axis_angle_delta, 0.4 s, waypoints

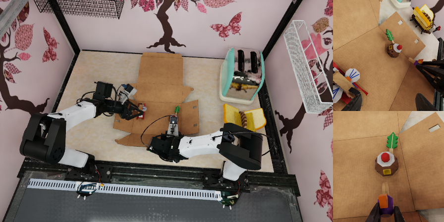R 200 -58 58, 82 -1 -58, 0 -100 1, 17. L 272 110 114, 20 -84 -50, -71 -48 51, 66. Camera -184 -35 915, 50 1 -87, 6 -100 2

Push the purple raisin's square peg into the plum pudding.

right position: 0.1 0.4 -0.2; rotation: 0.80 0.53 0.27 1.9; gripper: 1.5
left position: -0.6 0.9 1.2; rotation: -0.57 -0.55 -0.61 13.4; gripper: 6.5
